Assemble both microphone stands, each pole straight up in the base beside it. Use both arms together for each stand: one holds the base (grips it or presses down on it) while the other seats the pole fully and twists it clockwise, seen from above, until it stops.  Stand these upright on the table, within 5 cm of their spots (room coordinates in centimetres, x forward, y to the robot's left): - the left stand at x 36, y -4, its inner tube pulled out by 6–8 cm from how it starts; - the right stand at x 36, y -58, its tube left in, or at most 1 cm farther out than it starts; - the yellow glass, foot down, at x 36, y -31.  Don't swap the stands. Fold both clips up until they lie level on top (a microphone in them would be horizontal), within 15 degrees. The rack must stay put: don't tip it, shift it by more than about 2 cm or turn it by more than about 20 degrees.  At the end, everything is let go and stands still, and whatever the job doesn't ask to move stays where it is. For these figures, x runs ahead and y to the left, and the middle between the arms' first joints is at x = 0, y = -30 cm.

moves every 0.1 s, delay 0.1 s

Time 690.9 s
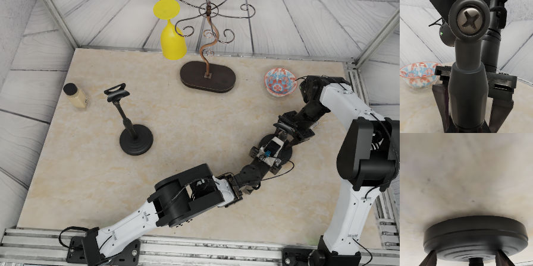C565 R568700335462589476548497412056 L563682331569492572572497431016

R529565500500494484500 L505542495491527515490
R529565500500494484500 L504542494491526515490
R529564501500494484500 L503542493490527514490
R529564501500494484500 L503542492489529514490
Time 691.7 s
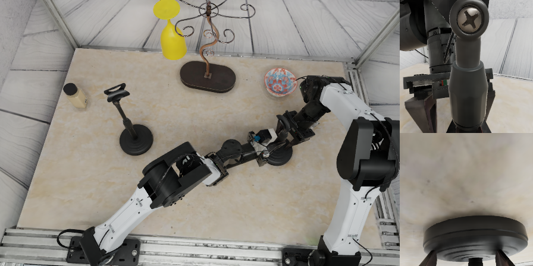C565 R568700335462590476548497412056 L565683331596492527527500404016

R529564501500494484500 L501541486489530512490
R529564501500494484500 L500540486488529513490
R529564501500494484500 L499538487489528513490
R529565500500494484500 L498537488489528512490
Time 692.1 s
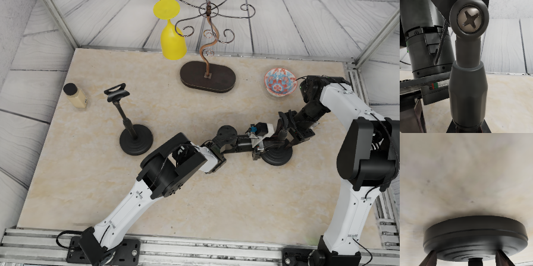C565 R568700335462590476548497412056 L565683331600492500500501400016

R529565500500494484500 L498534488489529511490
R529565500500494484500 L497532487489529511490
R529564501500494484500 L497530487490528511490
R529564501500494484500 L496528487490528510490
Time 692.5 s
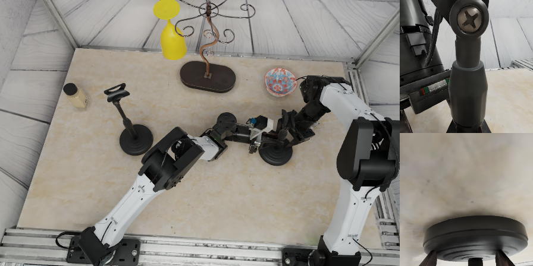C565 R568700335462590476548497412056 L565683331596492474474502403016

R529564501500494484500 L495527487491527510490
R529565500500494484500 L495526486492526510490
R529565500500494484500 L500500500500500500490
R529565500500494484500 L500500500500500500490
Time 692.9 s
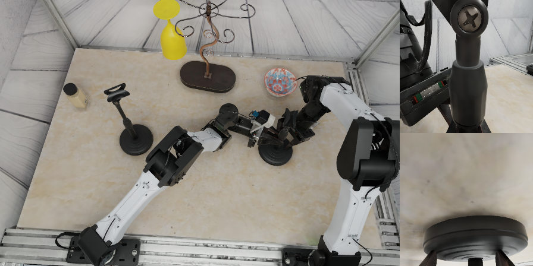C565 R568700335462590476548497412056 L565683330590492457457503410016

R529564501500494484500 L500501500
R529564501500494484500
R529564501500494484500
R529565500500494484500
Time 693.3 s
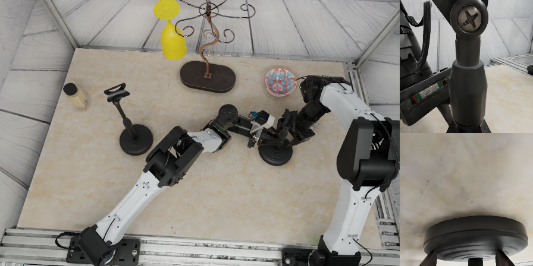C565 R568700335462590476548497412056 L565683330591492459459503409016

R529565500500494484500
R529565500500494484500
R529564501500494484500
R529564501500494484500
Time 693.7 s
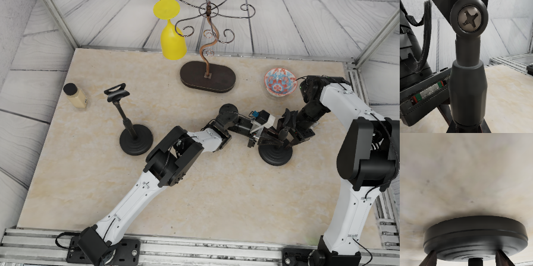C565 R568700335462590476548497412056 L565683330591492458458502409016

R529564501500494484500
R529565500500494484500
R529565500500494484500
R529565501500494484500 L499504500499501502490
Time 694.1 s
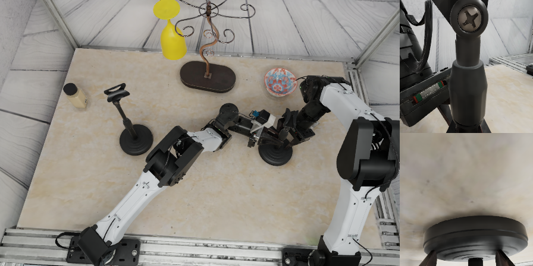C565 R568700335462590476548497412056 L565683330590493458458502409016

R529564501500494484500 L499507500499501505490
R529564501500494484500 L499510500498501506490
R529565500500494484500 L498512500498502508490
R529565500500494484500 L498515500496502510490
R529565500500494484500 L498519500495502511490
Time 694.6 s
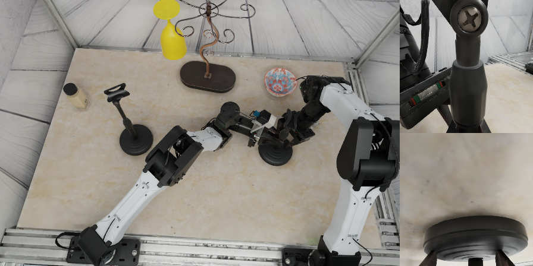C565 R568700335462590476548497412056 L566683330590495456456502410016

R529564501500494484500 L497518500495504510490
R529564501500494484500 L497518499495506509490
R529564501500494484500 L496517498495508508490
R529565500500494484500 L496517497495509506490
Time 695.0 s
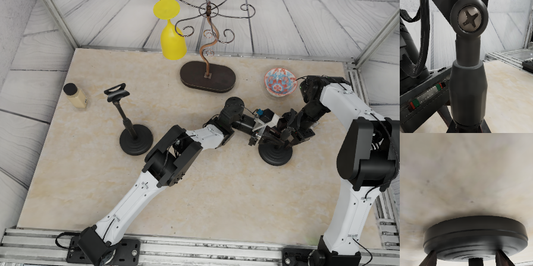C565 R568700335462590476548497412056 L566683330588498453453500412016

R529565500500494484500 L495517496496510505490
R529565500500494484500 L494517496496510505490
R529564501500494484500 L495517497495507505490
R529564501500494484500 L495517497495505505490
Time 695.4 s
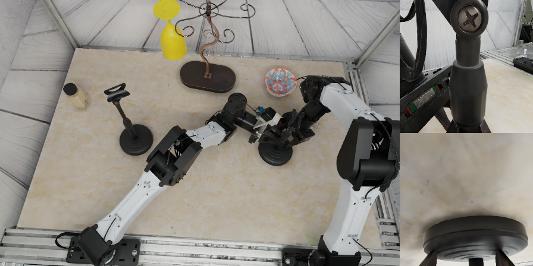C565 R568700335462590476548497412056 L566683330584499445445501416016

R529564501500494484500 L495517497495503505490
R529565500500494484500 L495517498495502505490
R529565500500494484500 L495517498495501505490
R529565500500494484500 L495517498495501505490
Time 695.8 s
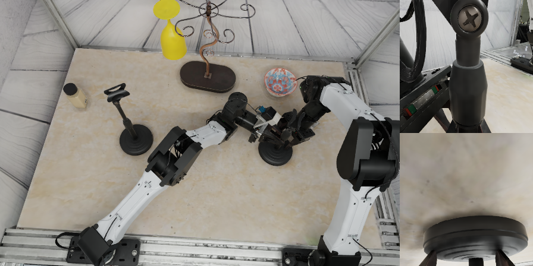C565 R568700335462590476548497412056 L566683330583499444444501417016

R529564501500494484500 L495517498495501505490
R529564501500494484500 L495517498495501505490
R529564501500494484500 L496511498496501504514
R529565500500494484500 L496506499498501504500
R529565500500494484500 L496501500499500503514
R529565500500494484500 L498485502503499499500
R529564501500494484500 L500473503507493495500
